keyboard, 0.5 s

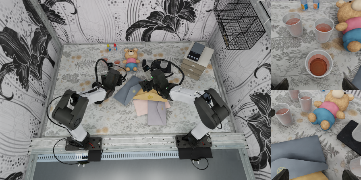R 54 883 530, -48 59 65, 80 0 60, 76. L -149 900 566, -3 59 81, 100 0 4, 76. Camera 995, 0 89 46, 100 0 0

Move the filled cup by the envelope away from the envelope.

L> d5 f53 w38 x5
